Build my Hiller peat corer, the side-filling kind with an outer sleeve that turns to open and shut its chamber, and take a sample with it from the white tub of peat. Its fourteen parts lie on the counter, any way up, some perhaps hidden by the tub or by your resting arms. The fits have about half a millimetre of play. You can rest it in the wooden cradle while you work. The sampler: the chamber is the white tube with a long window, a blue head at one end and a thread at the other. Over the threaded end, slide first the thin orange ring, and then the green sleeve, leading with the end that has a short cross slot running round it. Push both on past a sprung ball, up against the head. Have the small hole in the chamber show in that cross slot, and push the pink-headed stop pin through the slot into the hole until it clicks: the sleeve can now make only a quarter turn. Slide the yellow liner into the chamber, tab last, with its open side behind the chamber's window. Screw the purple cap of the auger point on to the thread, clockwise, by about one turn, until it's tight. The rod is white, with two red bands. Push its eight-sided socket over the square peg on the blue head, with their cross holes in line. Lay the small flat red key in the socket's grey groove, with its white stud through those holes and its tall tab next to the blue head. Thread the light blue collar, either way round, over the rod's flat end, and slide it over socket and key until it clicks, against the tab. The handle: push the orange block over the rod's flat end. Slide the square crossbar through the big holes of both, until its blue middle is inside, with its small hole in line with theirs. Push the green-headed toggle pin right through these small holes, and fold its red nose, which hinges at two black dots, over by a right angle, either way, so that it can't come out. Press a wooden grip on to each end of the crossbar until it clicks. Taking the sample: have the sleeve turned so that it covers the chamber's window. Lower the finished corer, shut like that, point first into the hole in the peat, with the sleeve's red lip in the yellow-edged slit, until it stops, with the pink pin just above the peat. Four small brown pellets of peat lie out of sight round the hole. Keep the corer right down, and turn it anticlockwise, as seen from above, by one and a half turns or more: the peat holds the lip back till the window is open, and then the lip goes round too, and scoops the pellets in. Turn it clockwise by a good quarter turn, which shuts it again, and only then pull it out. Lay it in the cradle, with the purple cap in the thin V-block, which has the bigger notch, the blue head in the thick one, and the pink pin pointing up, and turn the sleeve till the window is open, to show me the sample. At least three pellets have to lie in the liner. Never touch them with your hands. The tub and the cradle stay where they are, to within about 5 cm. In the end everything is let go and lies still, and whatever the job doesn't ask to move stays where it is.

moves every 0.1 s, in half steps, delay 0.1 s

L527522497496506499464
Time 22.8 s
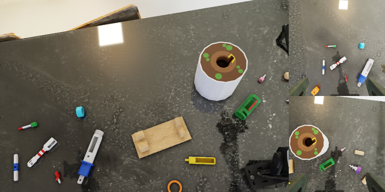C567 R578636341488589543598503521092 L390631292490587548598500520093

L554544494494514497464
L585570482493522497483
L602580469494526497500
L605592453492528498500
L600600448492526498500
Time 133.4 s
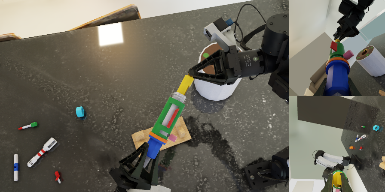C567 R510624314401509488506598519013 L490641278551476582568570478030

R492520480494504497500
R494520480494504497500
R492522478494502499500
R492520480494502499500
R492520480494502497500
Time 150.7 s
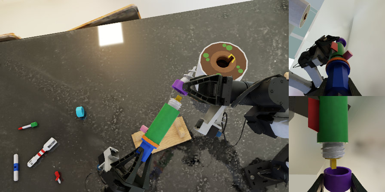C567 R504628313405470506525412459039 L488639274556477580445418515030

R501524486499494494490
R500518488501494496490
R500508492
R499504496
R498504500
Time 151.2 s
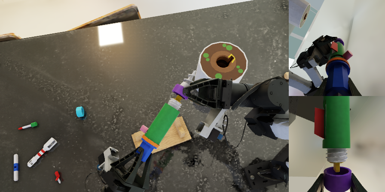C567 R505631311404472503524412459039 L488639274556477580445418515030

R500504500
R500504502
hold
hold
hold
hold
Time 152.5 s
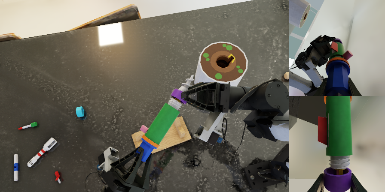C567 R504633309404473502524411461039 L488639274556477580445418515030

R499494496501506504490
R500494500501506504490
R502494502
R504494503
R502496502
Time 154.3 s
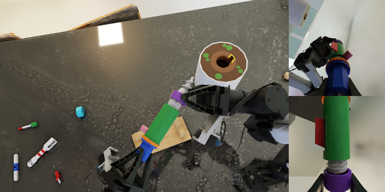C567 R503632308404471504525412459039 L488639274556477580445418515030

R495500495
R495500495
R497502495
R499502496
R499502496
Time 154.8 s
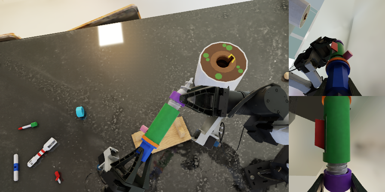C567 R503632308404471505524412458039 L488639274556477580445418515030

R499502496
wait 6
R499502496
R497502493
R497502493
R496500497
R496498497
R494500497
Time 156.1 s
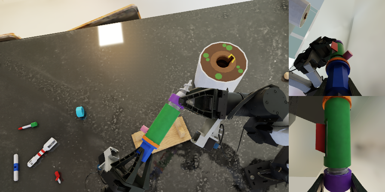C567 R502633306404472504524412459039 L488639274556477579445418516030

R495500495
R495500493
R495500493
R495500493
R498500491
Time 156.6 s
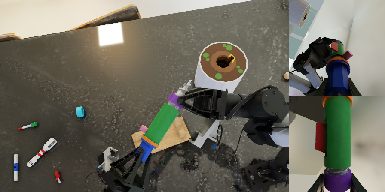C567 R502632307404471506524412459039 L488639274556477580445418515030

R498500491
R498500491
R498500491
R498500491
R498500491
R500500500500500500490
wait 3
R499506485501490496490 L502498500
R497512473503482494490 L502496502502500498490
R495518460503476493490 L502492502
R493524450504470489490 L501492504502498498490
R495524452502470488490 L501492504520490524490
R495524452502470488490 L503492507539482548490
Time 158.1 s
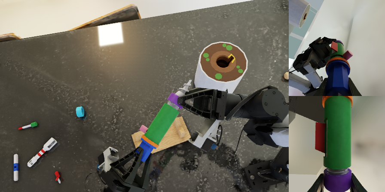C567 R502632307405471506524412458039 L488639274556477580446417514030

R495524454502470488490 L503492507554474570490
R493524454502470488490 L503494507562470581490
R493526454500470488490 L500494508565468586490
R493524454500470490490 L500492508566468588490
R492524456500472490490 L500492508566468588490
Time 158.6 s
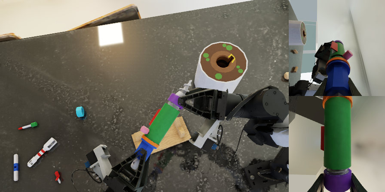C567 R502632306405471506524413458039 L489640274556476579485403481030

R492526456500472488490 L500492510568468589490
R492526456500472488490 L500492510568468591490
R492526458500472490490 L500492510570468591490
R492526458500472490490 L500492510570468591490
R492526458500472488490 L500492510570468591490
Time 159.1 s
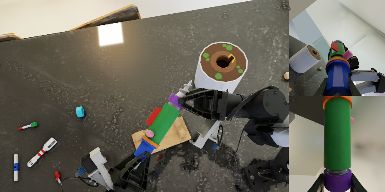C567 R502632306405470505525413458039 L489642274557475578540425447030

R492528460500474488490 L500492512570466591490
R492528460500474488490 L500492512570466591490
R492528460500474488490 L500492512570468591490
R492528458500474488490 L500490510568468591490
R492528458500472488490 L500490510568468591490
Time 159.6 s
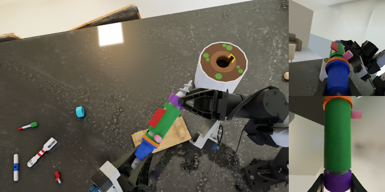C567 R502632306405470505525413457039 L488643276558475577576484437030

R492526458500472488490 L500490510570468591490
R494520470500480492490 L502490509570470591490
R495514483501486494490 L503492505570470591490
R499510494501492496490 L502494502568472591490
R501504506500500500490 L502496500568472593490
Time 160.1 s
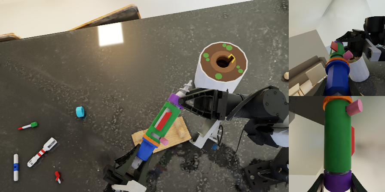C567 R502632306405471505524413458039 L486643277559476577576550458030

R501504506 L504496501568472593490
R501504506 L504496503568472593490
R500504508 L506496503568472593490
R500502508 L506496503568472591490
R500502510 L505494505568472591490
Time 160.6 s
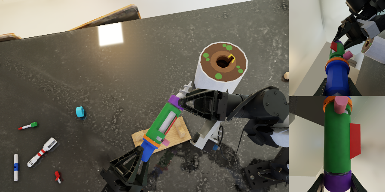C567 R502632305404471504525413458039 L485642278560478577537593498030

R500502510 L505494505568472591490
R500500510 L506494503548480566490
R502498509 L507492503531488541490
R503496507 L508492502515494519490
R503496507 L508492502508498510490
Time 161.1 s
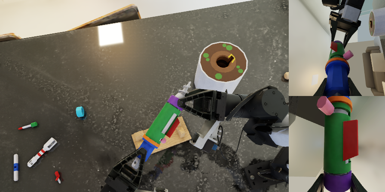C567 R501633305404471504524413458039 L484641278560479577495595530030

R501496504 L508492502503498505490
R501496504 L507492503
R501496504 L507492503
R501496504 L506494501
R500498502 L506494501
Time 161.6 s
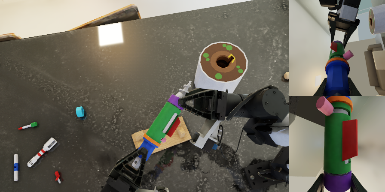C567 R502633306404471504525413458039 L484640278560479578491594532030

L504496501
L504496499
L502496498
L502498498
L502498498
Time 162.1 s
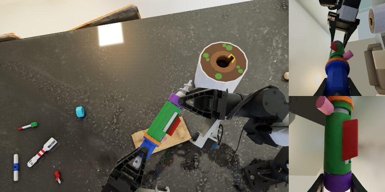C567 R502633306404471505524413458039 L485640279559479578490594532030

L502498498
R500500500500500500524 L502498498
R500500500500500500524
R501500496500498500520
R503498494498498500500 L496494499
R503498496 L494492501475510461490
R502498498 L494494501449520427490
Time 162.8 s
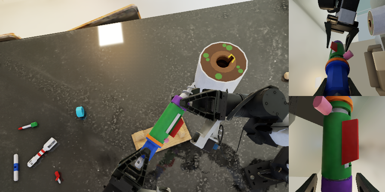C567 R502633305404471503525413458062 L486641278561480577491594531030

L494496501430528401490
L496504501417532390490
L496508501412536385490
L496508501411536383490
L496508501409536380490
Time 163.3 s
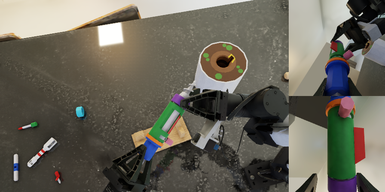C567 R502632305404471503525413458062 L487641278561476576549586488030

L496510501407536380490
L494508501407536380490
L492506500407536380490
L492504498408536378490
L494504499408536378490
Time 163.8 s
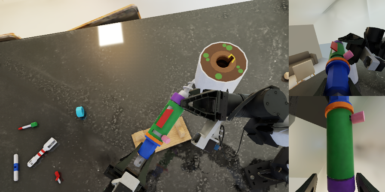C567 R502632305404471503525412459062 L489643278560475576580514442030

L494506499434524412490
L494504499457514447490
L494504499479506473490
L496502497490502488490
L494500497495500493490
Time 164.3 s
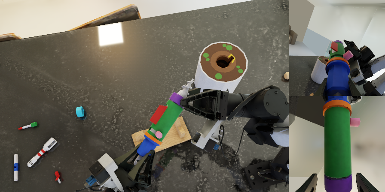C567 R502632305404471504525412459062 L490643277558475577566460437030

L494500497
L494500499
L494500499
L496500499
hold
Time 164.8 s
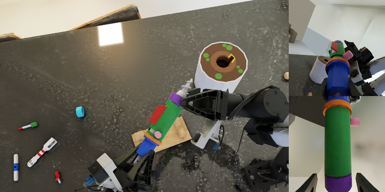C567 R502632305404471504525412459062 L490643276558475578565457438030

hold
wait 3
R500498502
R497496504
R497494504500498500460
R500492502502498502460
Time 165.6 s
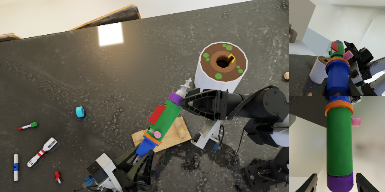C567 R502633306404472504525412459051 L489642276557475578565457438030

R499494504502498502460
R497496504502500500462
R497498504500500500462
R497498504500500500462
R497498504
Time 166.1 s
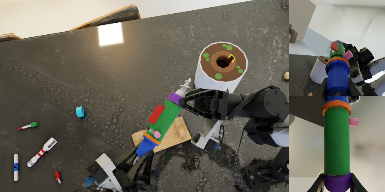C567 R502632305404471503525412459039 L489642276557475578566457438030

R498498502
R498496502
R498496502
hold
hold
hold
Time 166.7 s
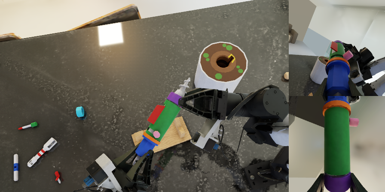C567 R502632305404471503525412459039 L489642277557474578566457438030

hold
L502502500509496514490
L502502500519492528490
L502504500527488538490
L502502500530488543490
L502504500534486547490
L502504500533486549490
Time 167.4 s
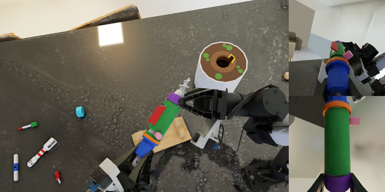C567 R502632305404471502526412459040 L488642277557474578576479438030

L502504500535486550490
L502504502535486550490
L504504501535486550490
L504504501535486550490
L504504501535488550490
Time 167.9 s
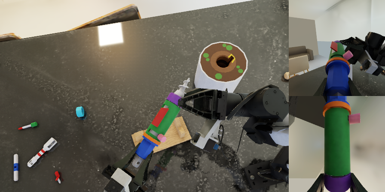C567 R502632305404471502526412459040 L488643277557475578582511443030

L504504501535488550490
L504502501535488550490
L504502501535488550490
L504502501535486550490
L504504499535486550490
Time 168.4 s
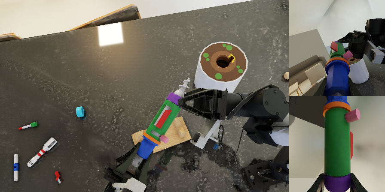C567 R502632305404471502526412459040 L487642278558475578578544456030

L504504499535486552490
L504504501535486552490
L504502501537486552490
L504502501536486554490
R502504502 L500500500500500500490
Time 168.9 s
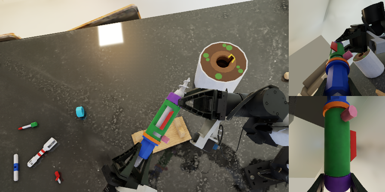C567 R501631305405470502526414457040 L486641278558475578568568471030

R501508504494500497490 L500500500500500500490
R503512507493500497490
R503510507493500497490 L499502504
R503510507493500497490 L499502504
R502504502496500499523 L500502502
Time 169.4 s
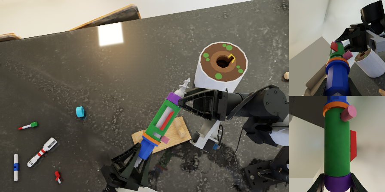C567 R501630305405470501527414456040 L486641278558474577567570473030

R500498498502500500523
R498494502502498498520
R496490497509494496500 L497502506
R497484493513494498500 L497502506472508464490
R498482487514492501500 L500502502447522428490
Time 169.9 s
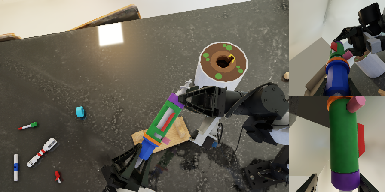C567 R501632308404472505523411461061 L486641278559474577567569472030

R500486480514492503500 L502502502426532398490
R500488480514492503500 L501504504415536384490
R500490480514492501500 L502506502410540378490
R500492480512492500500 L502504502406540374490
R500492480512492500500 L502504502431528407490
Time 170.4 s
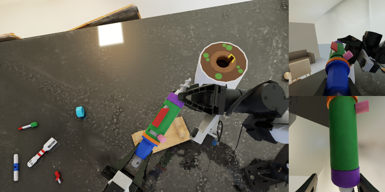C567 R501631308404472505524411460061 L488641277558472577580504441030

R499492484512494502500 L501506504456516443490
R500490488510496502500 L503506505475506471490
R500490492506498503500 L503508505486502487490
R501494496 L503508505491500494490
R500496498 L504508503493498497490
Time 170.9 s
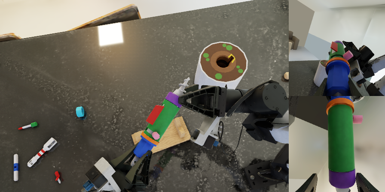C567 R501630306404472501525413457061 L488640276557471577569466436030

L504506503
L504504503
L502498502
L502496500
L504494501
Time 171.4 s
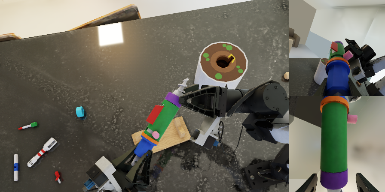C567 R501629306404471500525414456061 L488642277555473579570463438030

L504494501
L504492501
L502492500
L502492500
L500492500
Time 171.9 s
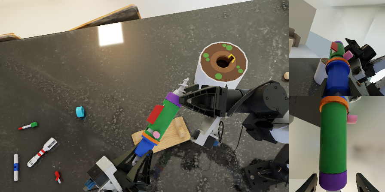C567 R501629306404471500526414456061 L488642277556474579570463439030

L500494500
hold
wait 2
R497504504
R495506503
R493508505498500498460
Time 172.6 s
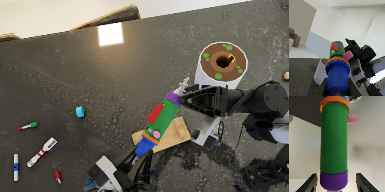C567 R501629306404471501526414456061 L489642277555473579570463438030

R493510505498500498460
R496506501500500498460
R496506499500498498462
R496506499500498498462
R496506499500498498462
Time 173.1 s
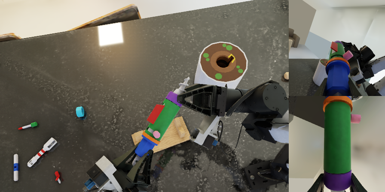C567 R501629307404471501526414456039 L489641277556473578569463438030

R496506499
R496506499
R496504499
R496504499
R498504500
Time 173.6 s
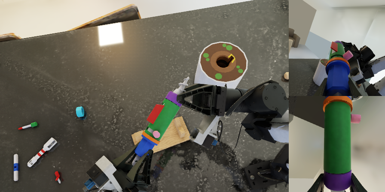C567 R501629307404471501526414456039 L489641277555473579569463438030

R498504498
R498504498
R498504498
R498504498
R498504498
R498504498
R498504498
R498504498
R498504500
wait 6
L502502498509498514490
L502502498519492526490
L502502498529488540490
R500506500 L500500500500500500490
R500510502 L500500500500500500490
R500512502494500497490
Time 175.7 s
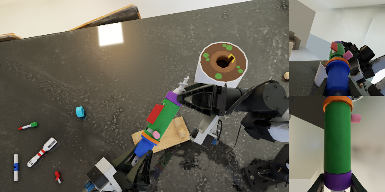C567 R501628306405469500527415454039 L488640277555471578571466438030

R502508500
R502508500
R502508500496500497523
R502508500496502497523
R502506500498502500520
R504492499
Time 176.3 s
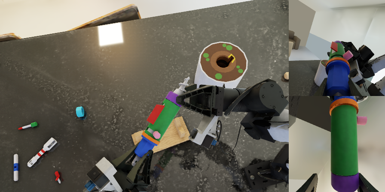C567 R500631307404473500524413457061 L489640276556472578571467438030

R504492499
R504492501
R516492503
R530492504503500505500
R535502509498496500500 L482492521493494495490
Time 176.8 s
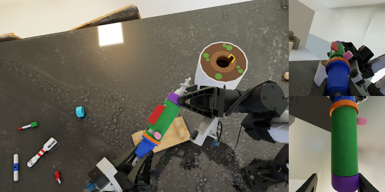C567 R501631306404472500525414456061 L489640276556472578570467437030

R533514517491492494500 L466482540487492491490
R509532528477482481500 L438466567481488480490
R482544539465472473500 L419440580476486465490
R461552552454464466500 L422440587467488449490
R454542558451462468500 L432448587457492437490
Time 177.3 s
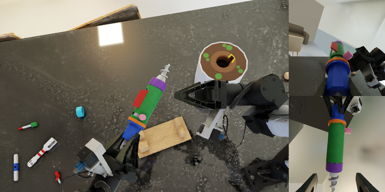C567 R502639312402482497518407468061 L479641288548482586577461449030

R450528539460468476500 L480488559456504434490
R446514518471476484500 L522520533456512434490
R465496503485484493500 L551534510464516446490
R480486498492490498500 L553540502468514457490
R492484500496494501500 L533512498482508466490
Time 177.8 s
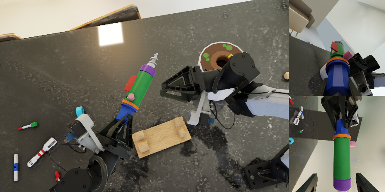C567 R493648318401494485507401492061 L478646297545494589561429465030

R494484501 L515492499490502476490
R493484503 L502484500495498483490
R495484503 L500484502498496489490
R496488501 L500484502500496492490
R498492500 L499484504500496492490
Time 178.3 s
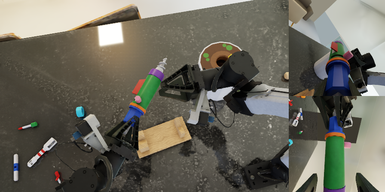C567 R493647318402494484507400494061 L481648296548495588553422467030

R500496500 L499484504499496494490
L499484504501496494490
L497488504
L498498502
hold
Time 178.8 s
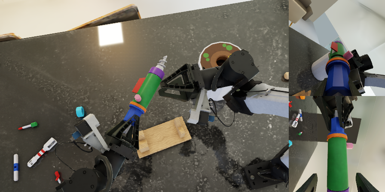C567 R492646318402494483508400494061 L482646297547494588551420468030

hold
hold
hold
hold
hold
